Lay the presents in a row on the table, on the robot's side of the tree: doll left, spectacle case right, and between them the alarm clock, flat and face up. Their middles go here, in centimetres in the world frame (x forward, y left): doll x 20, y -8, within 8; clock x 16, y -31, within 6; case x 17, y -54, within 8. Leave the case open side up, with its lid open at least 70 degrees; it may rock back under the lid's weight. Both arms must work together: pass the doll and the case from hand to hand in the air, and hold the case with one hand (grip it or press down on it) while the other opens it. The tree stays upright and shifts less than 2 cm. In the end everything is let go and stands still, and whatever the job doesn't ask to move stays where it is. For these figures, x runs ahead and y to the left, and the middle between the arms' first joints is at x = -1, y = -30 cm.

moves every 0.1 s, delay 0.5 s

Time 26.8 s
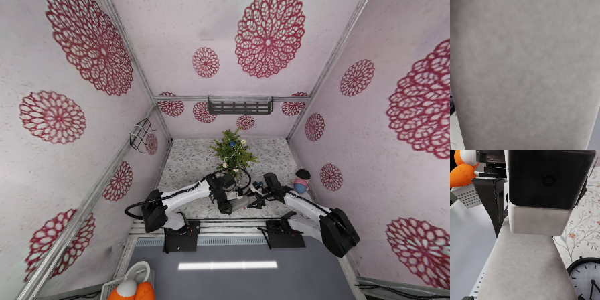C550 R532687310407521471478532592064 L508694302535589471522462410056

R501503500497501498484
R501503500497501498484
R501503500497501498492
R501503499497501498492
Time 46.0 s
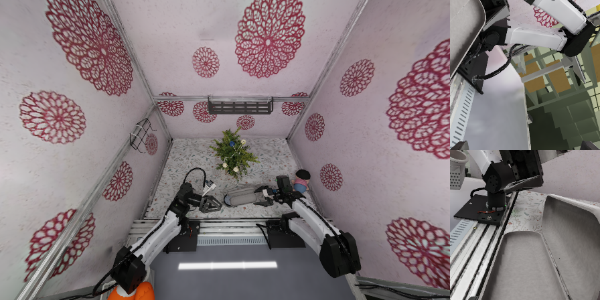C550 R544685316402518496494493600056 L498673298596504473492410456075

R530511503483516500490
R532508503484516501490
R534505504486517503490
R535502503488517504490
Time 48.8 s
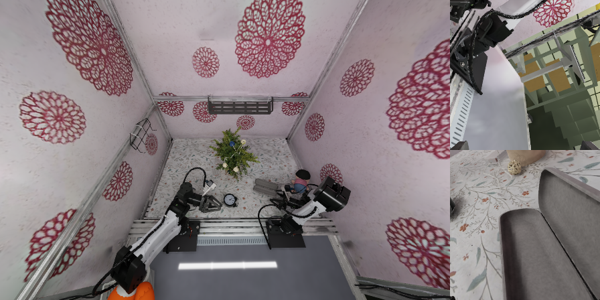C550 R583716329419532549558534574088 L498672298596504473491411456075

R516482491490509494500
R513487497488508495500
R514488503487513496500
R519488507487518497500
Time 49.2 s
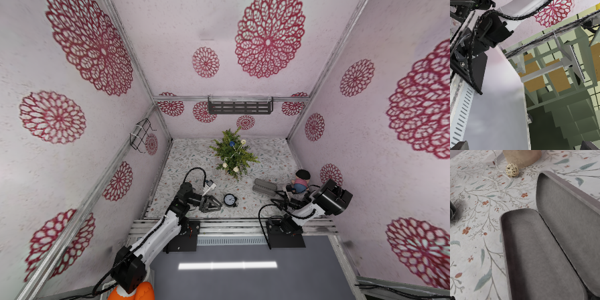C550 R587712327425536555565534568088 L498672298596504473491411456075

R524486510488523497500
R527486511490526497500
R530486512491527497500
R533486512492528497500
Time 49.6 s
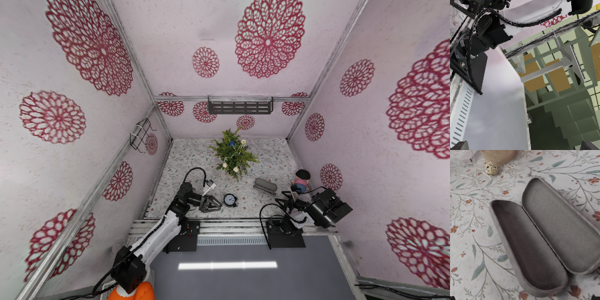C550 R592708326434546560575532558088 L498672298596504473491411456075

R536486513492529498500
R538486513493529498500
R542487513494530497500
R544487512496530497500
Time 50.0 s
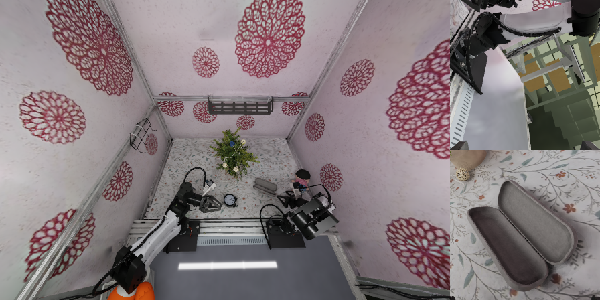C550 R596703327450555567586533538088 L498672298596504473491411456075

R547488509498530496500
R551489506500530495500
R555491501501530493500
R555493497502528492500
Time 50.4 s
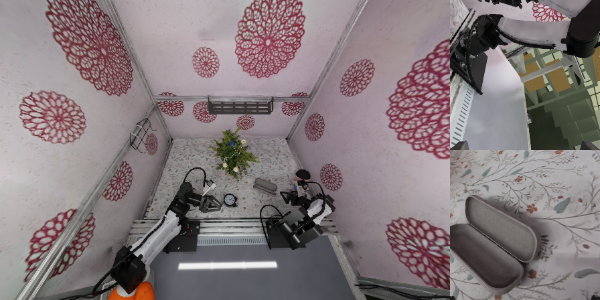C550 R603701329468561572593535511088 L498672298596504473491411456075

R545494497502521492500
R537498496501516492500
R532499496501512492500
R531500495501511492500
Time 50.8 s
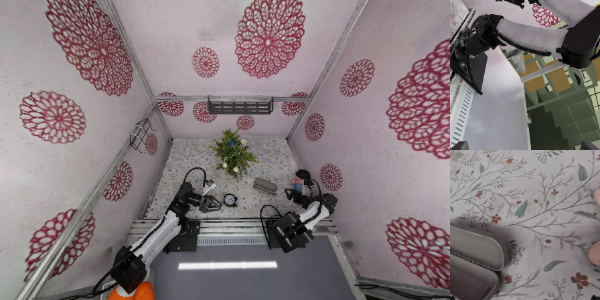C550 R613700329488565575592536484088 L498672298596504473491411456075

R529500496501509492500
R526499498501507492500
R524498498501506491500
R524497498501506491500
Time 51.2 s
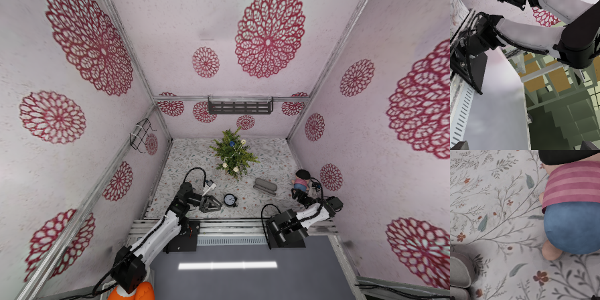C550 R622701327502566575588534467088 L498672298596504473491411456075

R523497498501506491500
R523497498501506492500
R521496499501505492500
R519494500501504492500
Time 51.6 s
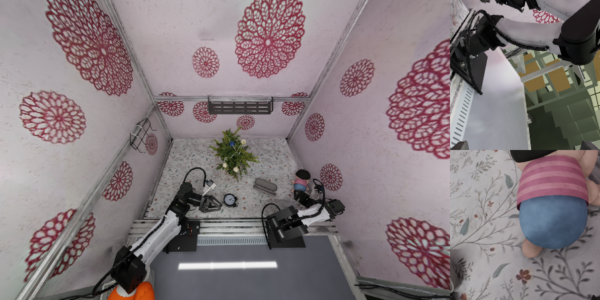C550 R625703325507568573586533461088 L498672298596504473491411456075

R517493501502503492500
R516493502502503492500
R516493502502503493500
R516493502502502493500
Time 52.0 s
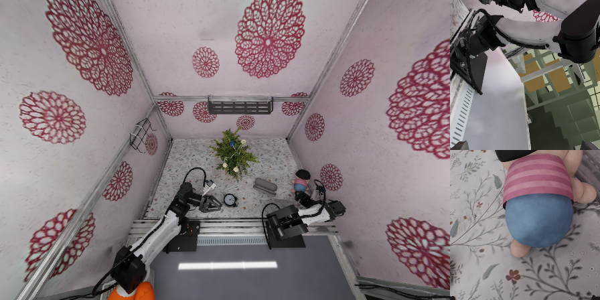C550 R627704324511568572584532457088 L498672298596504473491411456075

R514493502502502493500
R512494502502501494500
R509495502501501495500
R505497501
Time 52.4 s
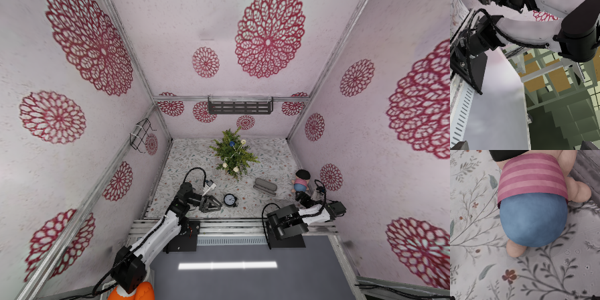C550 R628704323512569572584532456088 L498672298596504473491411456075

R502498500
hold
hold
hold
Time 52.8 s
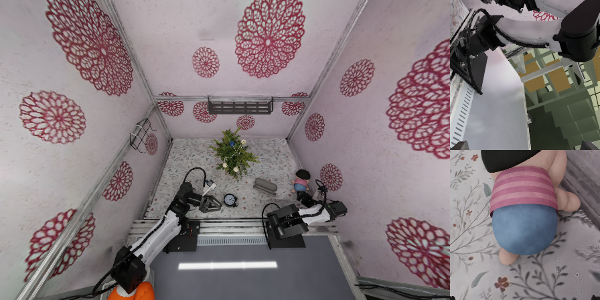C550 R631703324516567573585528455088 L498672298596504473491411456075

R502503510493498500500
R505507521487496500500
R510507530482495499500 L502498501505498499514
R518506530480498497500 L504497502511497498514
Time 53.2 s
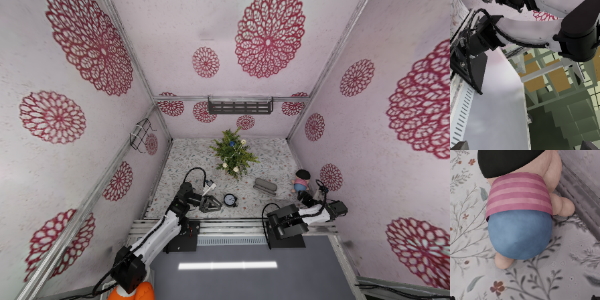C550 R632703324517567573585527455088 L498672298596504473491411456075

R523507526483501495500 L506494503518496497508
R522510522486502494500 L507492504523495496500
R519515518492504495500 L507492505526494496500
R515518517496503496500 L507494506526493496500
R514518518500503496500 L507495506527493497500
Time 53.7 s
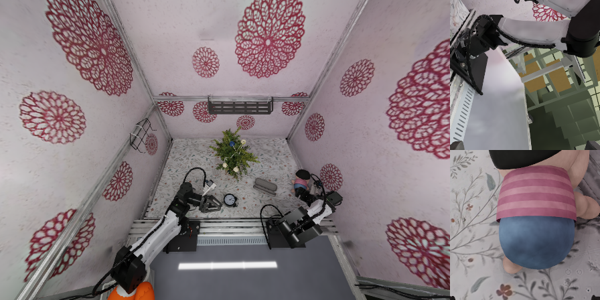C550 R631707332507578562589524460088 L498672299597504474491412453089

R511521519501502496500 L507495507527493497500
R507516514501501497500 L507495507528493497500
R504508509501501497500 L507495508528493498500
R504500505502501497500 L505497506520495499500
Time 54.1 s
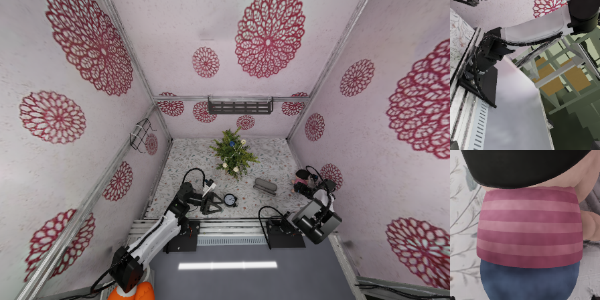C550 R634713338508585551589517458088 L500669299598505479490426434089

R502500503 L502497505513496499500
R500501501500500499492 L501500503506497500500
R499501501500500499492 L500501501503499500500
R499501500500500500484
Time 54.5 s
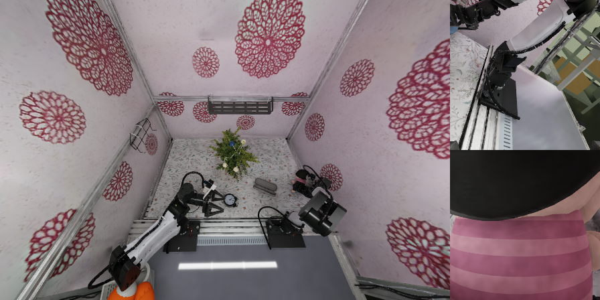C550 R637718342510585551589515456088 L503668301599507485491446416089

R499501500500500500484
R500500500500500500484
R499500500500500500484
R499500500500500500484
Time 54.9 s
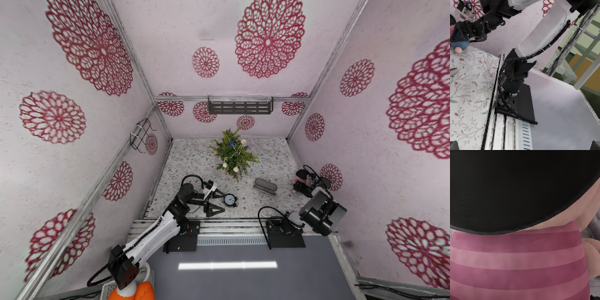C550 R637718343512585552589514456081 L503667302599507489493455411089

R499500500500500500492
R500500500500500500492
R487492499500500500492 L502499501507499500500
R474484499 L504497502514497499500
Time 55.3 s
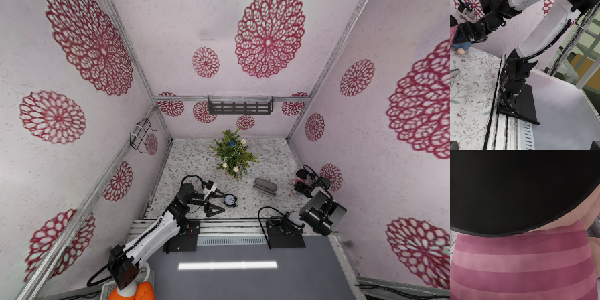C550 R637718343512585552589514456069 L503667302599507489494456410089

R474484499 L504496503514497499500
R473481498 L504494505516496498500
R472482496498502502490 L503494507516496498500
R464480495498502502490 L504494506518496498500
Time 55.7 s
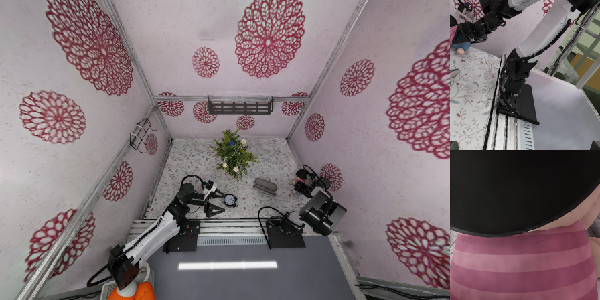C550 R637718343513585552589514456069 L503667302599507489494457410089

R474484495498503502490 L503493505514497499500
R478482498500503503490 L503492505515497498500
R478478502501503504490 L503492506516497498500
R473469507504501504490 L504494506518496498500
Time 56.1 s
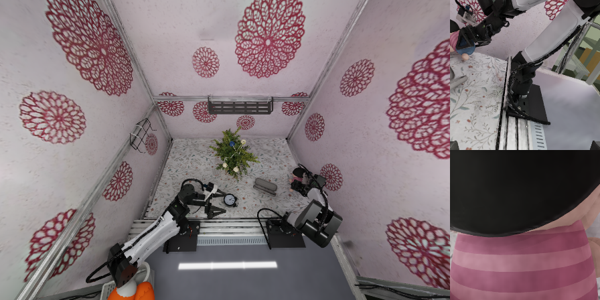C550 R627712344512584553590513458069 L504667302599508492495470405089

R473459515509499505490 L505493506519496498500
R477456518511499506490 L505492507520496498500
R478456520511498508490 L505490508520496498500
R483467515509498507490 L503490507516497498500
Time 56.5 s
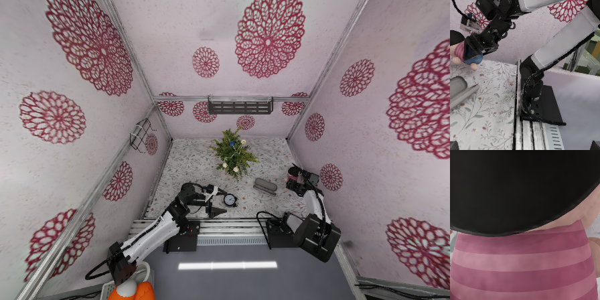C550 R617708343510585552590515459069 L505666303600508496497483401089

R481465515510496509490 L504491507516497498500
R478462516511494510490 L504492507517496498500
R472454519513491511490 L505492506518496498500
R469448520515490511490 L506491507519496498500
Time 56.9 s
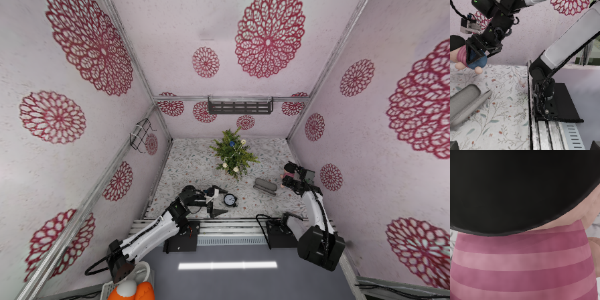C550 R608698347504581558591522463069 L506666304600508500500500400089

R468448517515489511490 L506490508520496498500
R468450514514489512490 L505490508520496498500
R467449512513488512490 L505489508521495498500
R466448510513487512490 L505488508521495497500
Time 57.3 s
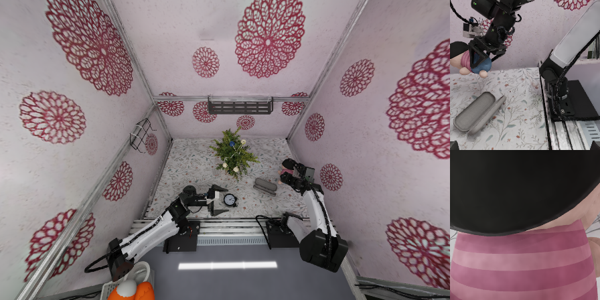C550 R603691351495577564590531469069 L507665304600508503502515401089

R467449509513487512490 L505488507520495497500
R467450506512487512490 L505488508520495497500
R466449503512486512490 L505489508521495498500
R466449502512486512490 L505490508520495498500
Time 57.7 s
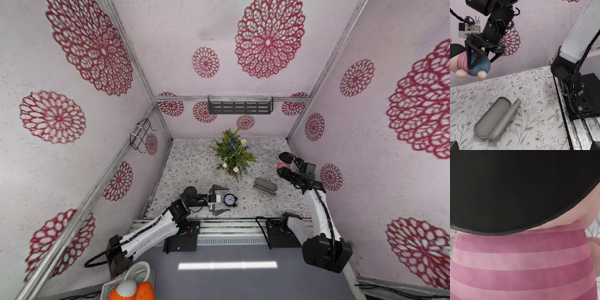C550 R594679355481569570588543481069 L509664305600507507504532406089

R466448499512485512490 L506489507520495498500
R466449497511484512490 L506488507521495498500
R467449496511485511490 L505488507520495498500
R466449493511484511490 L504488507520494498500
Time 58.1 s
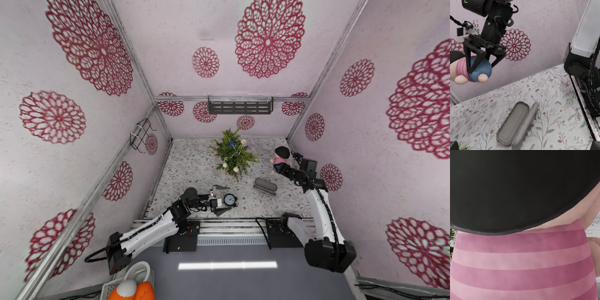C550 R585668356467560573584554495069 L510662306599504511507550414089

R466451490510483511490 L504487507520494498500
R469453490509483510490 L505487506519495498500
R469452487509482510490 L505487507520494498500
R467452484509481511490 L505487507521494498500
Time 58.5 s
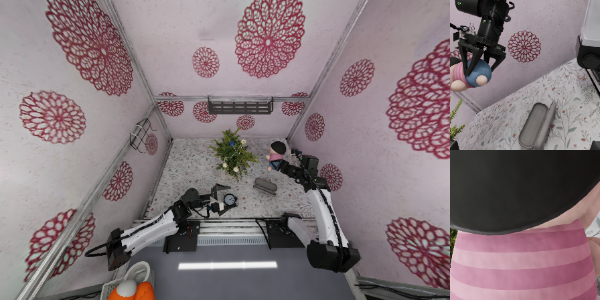C550 R576657356452550572578562509069 L512661307599502514510565425089

R470457482508483510490 L504486506519494497500
R469457479507482510490 L504485506520493497500
R470455477508481510490 L504486506520493498500
R473457478508482509490 L504487506518493498500
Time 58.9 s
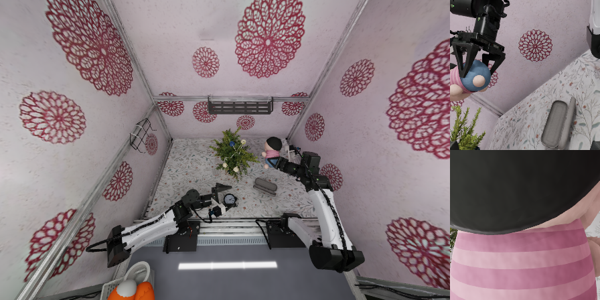C550 R567647353438541567569568523069 L513660308598500518512578438089

R473459475507481509490 L503487507519493498500
R471460473506479509490 L504486506520492498500
R475464475506481508490 L503487505518493498500
R474466471505480508490 L503487504519492498500
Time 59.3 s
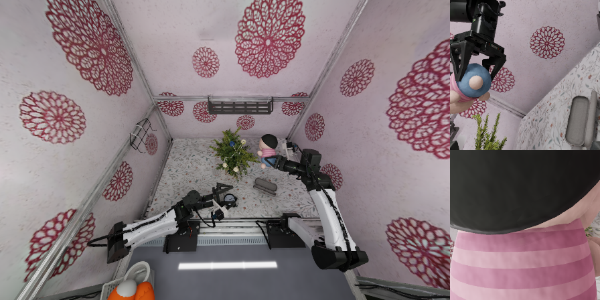C550 R558638348424533557558573535069 L514658308597496522514588455089

R473468468504479507490 L503486505521491498500
R478471473504482506490 L502488505517493498500
R476479471502481505490 L502488505519492499500
R474488468498480504490 L502488505520490499500
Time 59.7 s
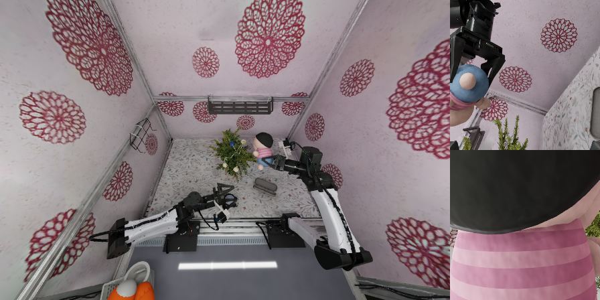C550 R550630342413525543545577545069 L516656309596492526515595472089

R478491473499483503490 L502489503517492498500
R481503479497487501490 L501490504516492498500
R483514484495491498490 L499490505516491498500
R481523485493491496490 L500491503515492499500
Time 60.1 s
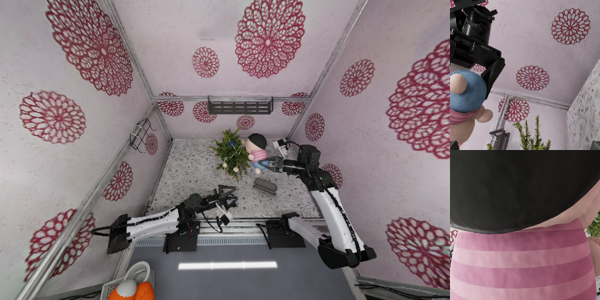C550 R542626334406521528533579551069 L517654309595488529516598491089

R487518492495494496490 L499494503511493499500
R492517498497498496490 L499496504509494499500
R495517500498500496490 L499496503508494499500
R495518499499500495490 L499497502508495499500
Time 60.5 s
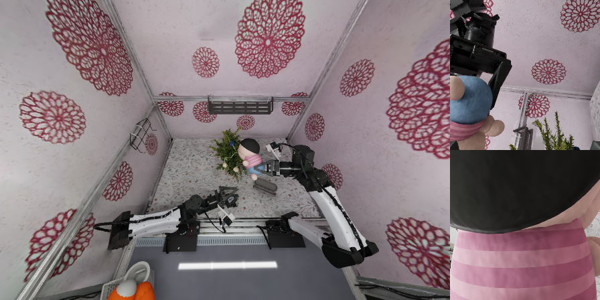C550 R535628326403522511525583551069 L518651309593483533515598509089

R496514499500500496490 L500499502507495499500
R497510500501500497490 L499499503505496499500
R497508501501500497490 L499501502504497499500
R498507501 L499501502503497499500
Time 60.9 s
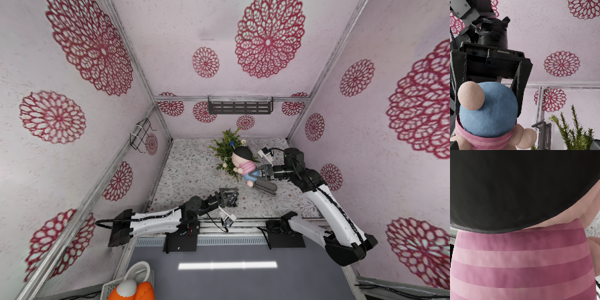C550 R531635323404528504526585546069 L518649309591479536514597521089

R497506500501500498490 L499502501503497499500
R497507501 L499502501503498499500
R497505500502499499490 L499503502502498499500
R498502501 L499504502
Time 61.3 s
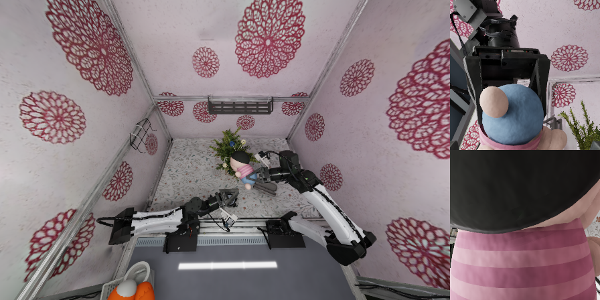C550 R530640323405533503531585542069 L519649309590478537512595528089

R499498502 L499505502
R499496502503499501490 L499506501
R499496502503499501490 L500505501
R499496502503499501490 L500502501
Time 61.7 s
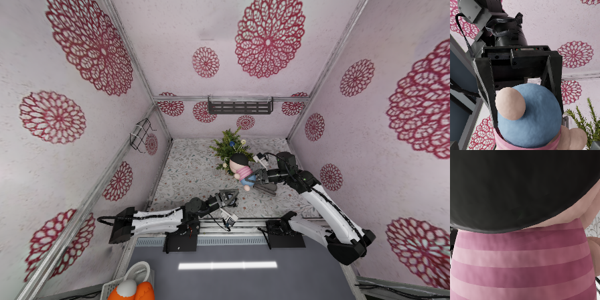C550 R529644322407535502533585541069 L518647309589475538513594532089

R499496502503499501490
R499496501503499501490
R499495501503499501490
R499495501503499501490
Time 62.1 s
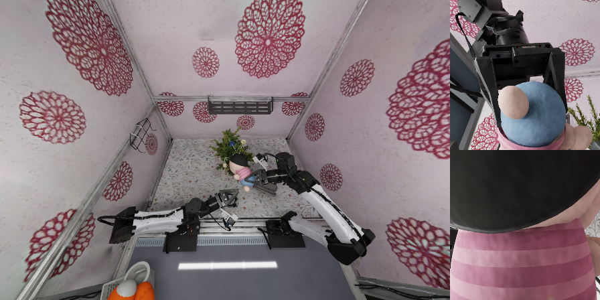C550 R529644322407536502534585540069 L518649310589475538512594532089

R499495501503500501490
R500494500
R500494500
R500494500
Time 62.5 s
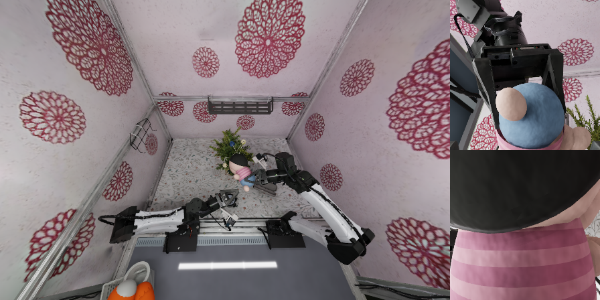C550 R529645322407536502534585541068 L519649310589475539512594532089

R500495500
R500497499
hold
hold
